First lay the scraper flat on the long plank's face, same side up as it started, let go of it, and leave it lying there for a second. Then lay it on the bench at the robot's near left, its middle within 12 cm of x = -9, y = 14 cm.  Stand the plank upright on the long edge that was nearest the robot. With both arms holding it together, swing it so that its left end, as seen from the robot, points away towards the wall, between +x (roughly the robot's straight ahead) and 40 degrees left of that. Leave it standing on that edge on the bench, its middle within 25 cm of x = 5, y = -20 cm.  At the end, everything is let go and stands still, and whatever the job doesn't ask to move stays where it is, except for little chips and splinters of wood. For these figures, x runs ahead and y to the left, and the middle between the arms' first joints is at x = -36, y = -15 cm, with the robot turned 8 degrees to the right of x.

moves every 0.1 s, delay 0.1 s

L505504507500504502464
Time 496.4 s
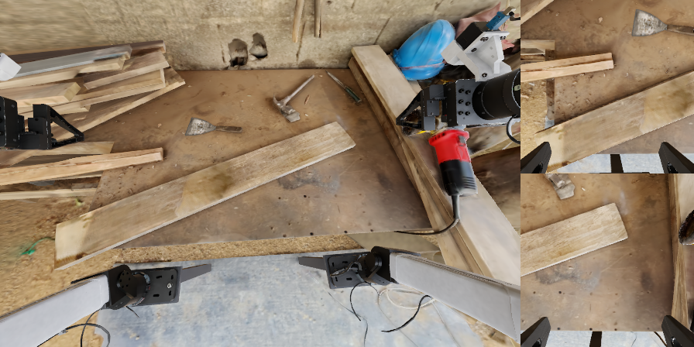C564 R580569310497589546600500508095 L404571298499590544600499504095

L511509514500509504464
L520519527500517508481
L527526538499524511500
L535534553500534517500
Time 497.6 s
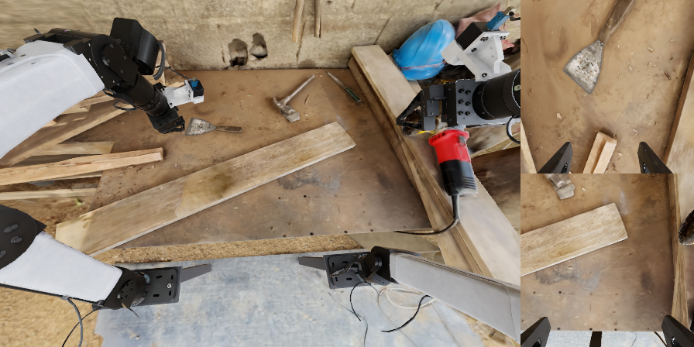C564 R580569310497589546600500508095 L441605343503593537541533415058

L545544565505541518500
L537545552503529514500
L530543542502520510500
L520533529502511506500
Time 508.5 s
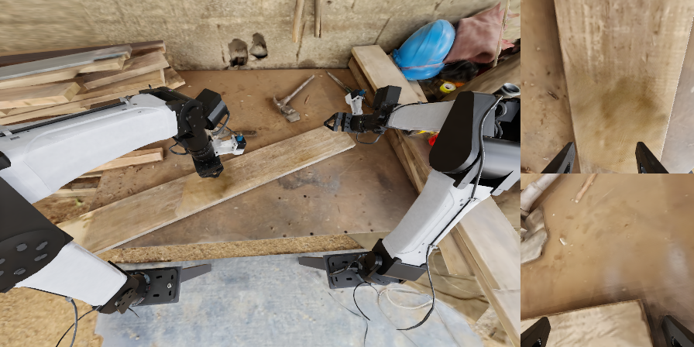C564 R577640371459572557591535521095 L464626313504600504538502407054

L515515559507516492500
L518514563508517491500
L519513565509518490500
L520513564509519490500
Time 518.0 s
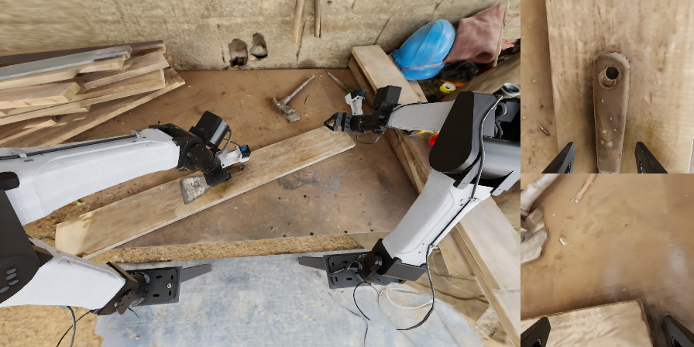C564 R577640371459572557591535521095 L470635312516597519540511409053

L497481487485498501500
L495488487489498500500
L497490491494498499500
L499490495497498498500
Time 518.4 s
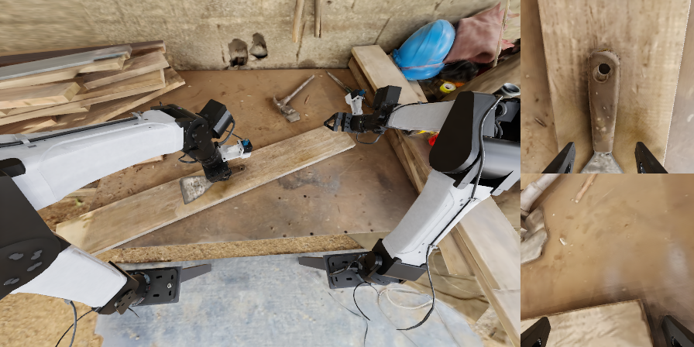C564 R577640371459572557591535521095 L470632310513599507540501408053

L501489499499498497500
L502489501500498496500
L503488502501498496500
L503489503501498496500
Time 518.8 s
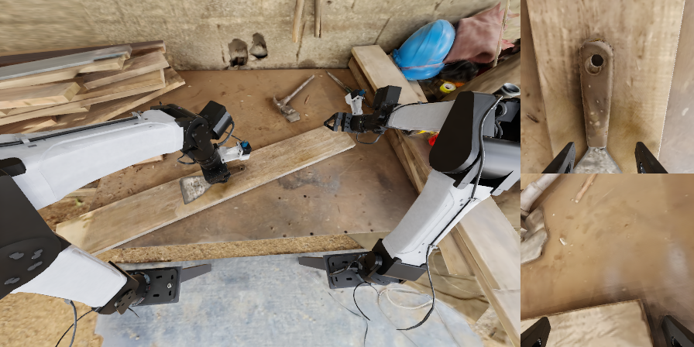C564 R577640371459572557591535521095 L469632309512599504540499408053

L503489504502499497500
L502491503502499498500
L501493502
L500495501
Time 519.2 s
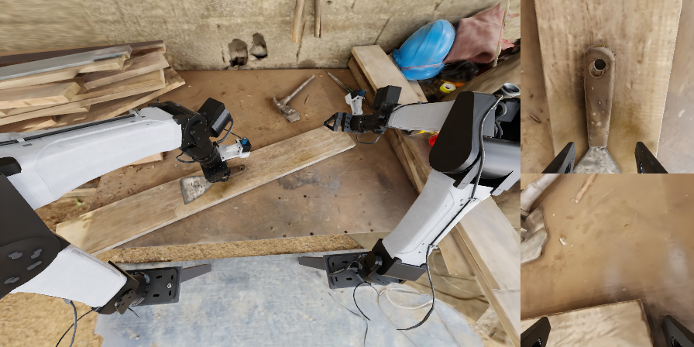C564 R577640371459572557591535521095 L470630310514599504542498409053

L500496501
hold
hold
hold
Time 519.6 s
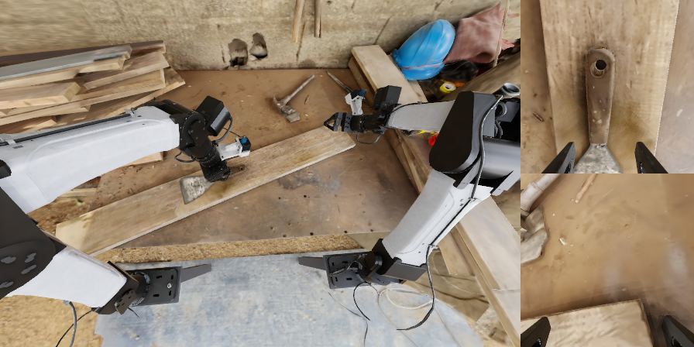C564 R577640371459572557591535521095 L470629310515599506542499409053

hold
L499506501
L499511501501501500500
L497520502
L495529501
L495532500499502501500
L496532501499503501500
L497530500499503501500
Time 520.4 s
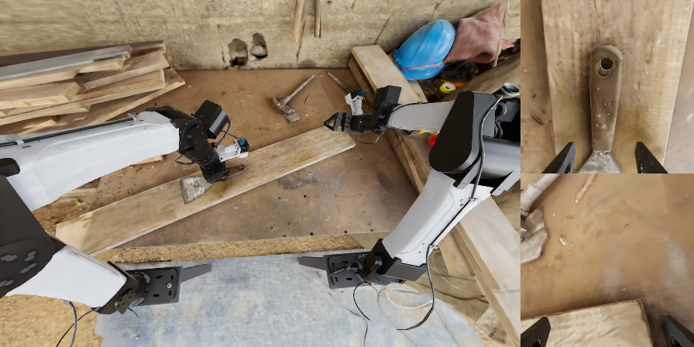C564 R577640371459572557591535521095 L469632311516598507542500409053

L497530498498503501500
L497525497497503501500
L498521497497503501500
L498519495497502501495
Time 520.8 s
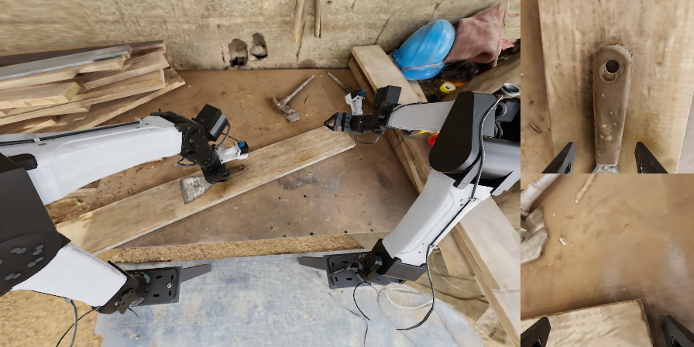C564 R577640371459572557591535521095 L469636312517598508542501409053

L498518494497502502495
L498518493497502502490
L498518493496502502490
L498515493496502502490
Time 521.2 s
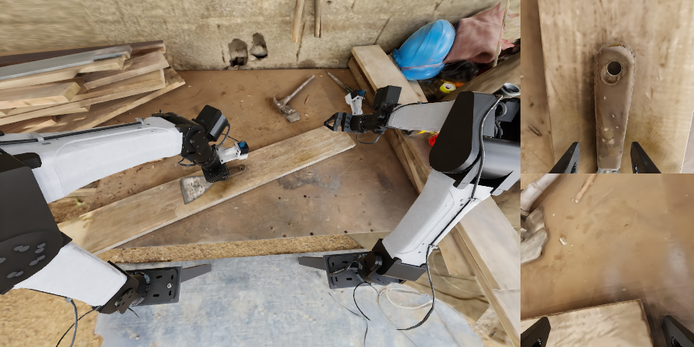C564 R577640371459572557591535521095 L469637312517598508541500409043

L499509496498502501490
L500503498500501500490
L499503498500500501490
L499502498500500501490
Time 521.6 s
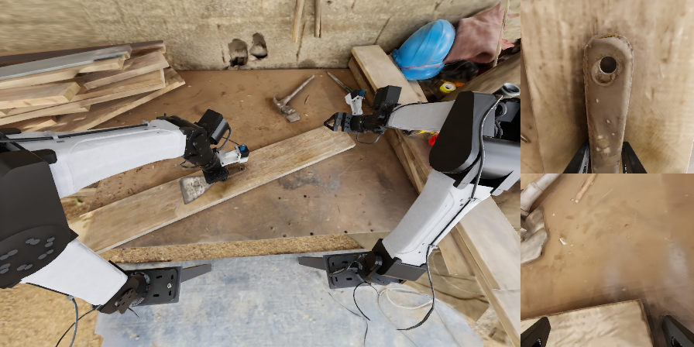C564 R577640371459572557591535521095 L469640311516598506540499408028

L498502498499500501490
L498503498499500501490
L498503498499500501495
L498502498499500501495
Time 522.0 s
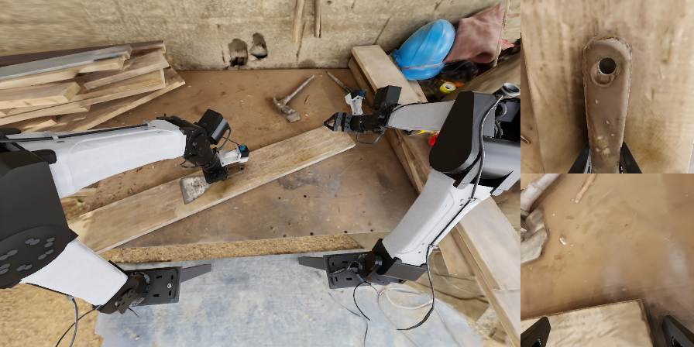C564 R577640371459572557591535521095 L469640311517598506540499408024

L498503498499500501495
L498503498499500501505
L498503498
L498503498
L498503498
L498503498
L498495498499498501500
L498487498499495501500
R487502492498497503500 L496479498499485501500
R474504485497495506500 L494470499500475501500
R457506475494492509500 L489468500500460501500
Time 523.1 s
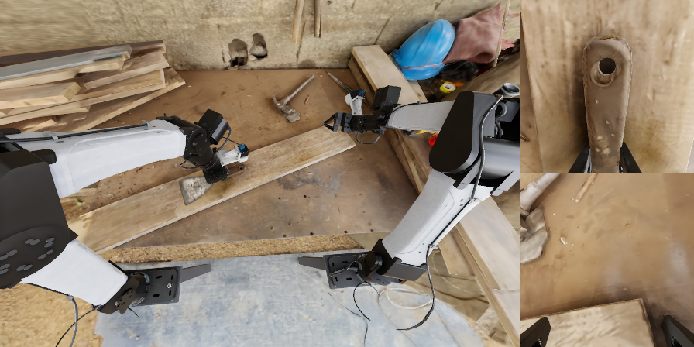C564 R576640370459572556591536521095 L468640311516599505545498411024

R447506470492490513500 L487466504503449501500
R445505470491490513500 L485470507505437500500
R444505470491491512500 L482477505504430500500
R446505471492492511500 L477483503503425500500
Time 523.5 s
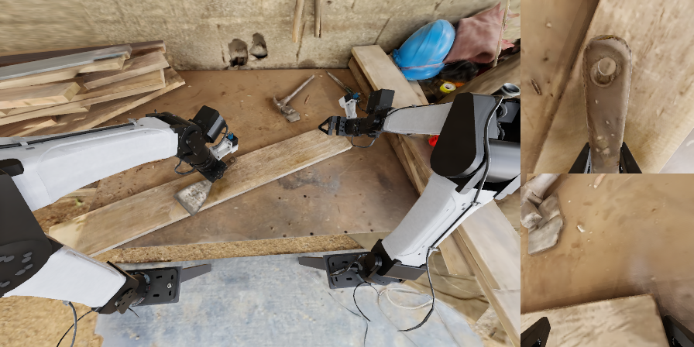C564 R569641367457572554590536524095 L464635310510599510580498440024

R450505472493493511500 L474485503504422501500
R454505474493494510500 L467484503504421501500
R457505476494494509500 L462483503505420502500
R469499482492495518500 L451482502505420502500
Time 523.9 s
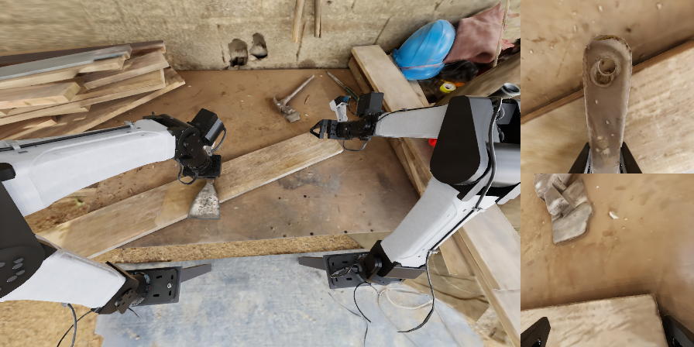C564 R560640362454572552589539526095 L458635309499599512600500507024

R480493486490495527500 L442482501505420503500
R504492498493492523500 L437482499505420503500
R524492509498488515500 L435483497504421504500
R520498509500489509500 L434484495504422504500
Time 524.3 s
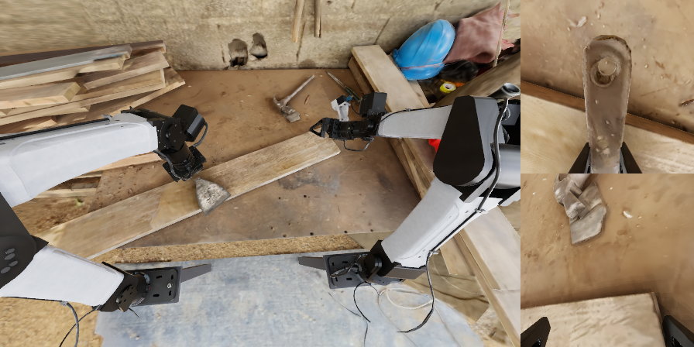C564 R559637362443566550582551526095 L442635310490599507566502575024

R512507501499492505500 L432485494503423504500
R498515491496494504500 L428485494503430504500
R492516492495494504500 L425486495502437504500
R494515495496496503500 L428487496502449504500
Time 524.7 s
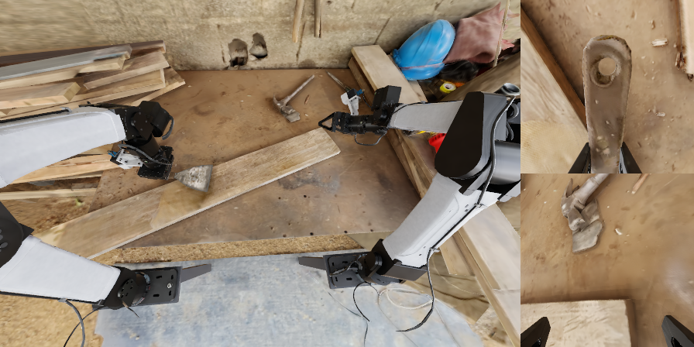C564 R565634364439563549579552532095 L420635308486599497498503600024

R495514497497497503500 L433489498501458504500
R496511499498498502500 L447495498500470503500
R498505500 L458500498500477503500
R499499502 L475503499500486503500
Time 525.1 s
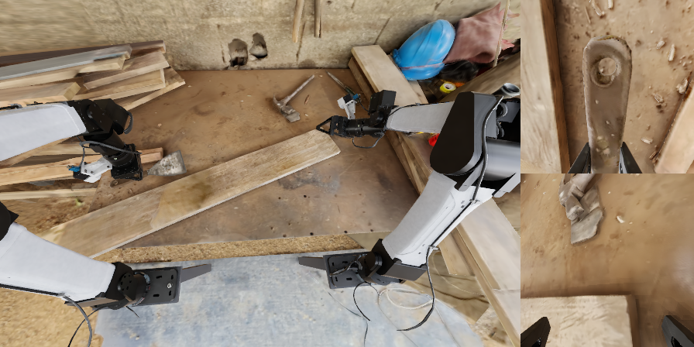C564 R564638363436563545577555532095 L400635307488599491456502590024

R500497502 L485504502501492503500
R501498502 L492500504502495503500
L494497502501497503500
L495495500500497503500
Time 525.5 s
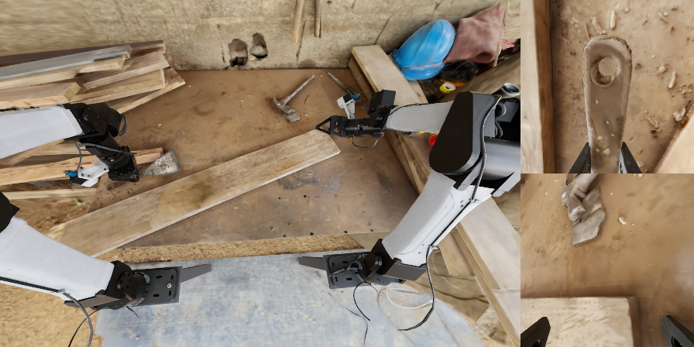C564 R564637363436562545576556533095 L396638307488599491449502586024

L495494499500497503500
L495494499500497503500
L495494498499497503500
L495494498499498502500
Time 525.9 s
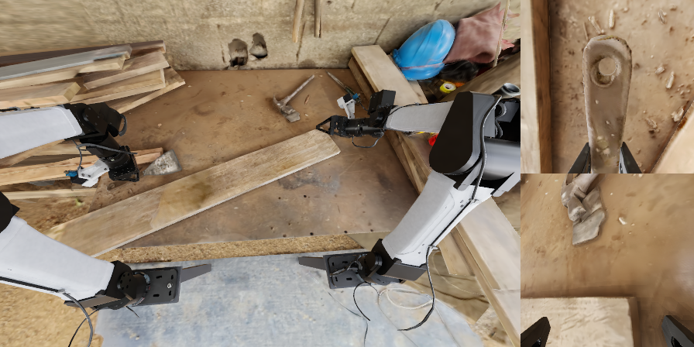C564 R564637363436562545576556533095 L396638308488599491448501586024

L496494499
L497495500
L498495501
L499496502
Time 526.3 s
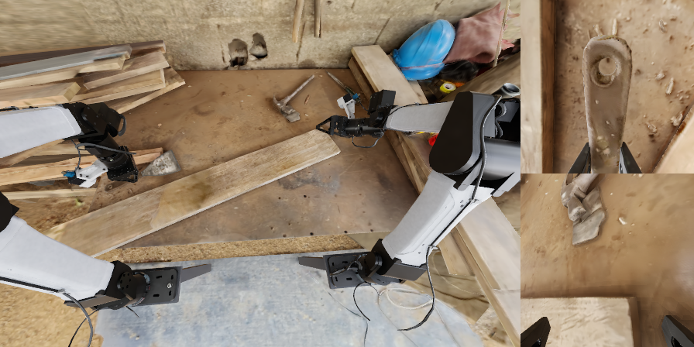C564 R564637363436562545576556533095 L395638307486599490447501585024

L500498501
hold
hold
hold
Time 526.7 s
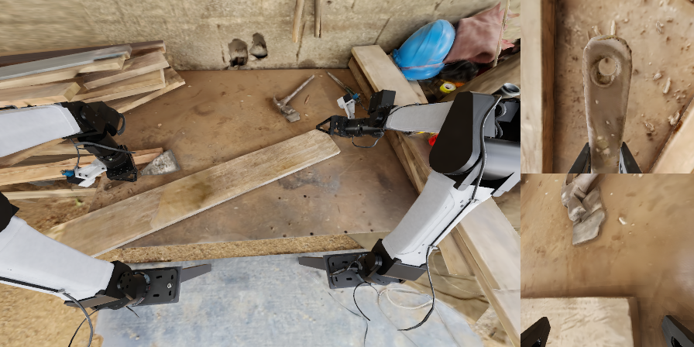C564 R564637363436562545576556533095 L395637307486598490447501585024

L500503496501500500500
L500506492502500501500
L501513490
L502518490
L502517494503500501500
L502516496504500501500
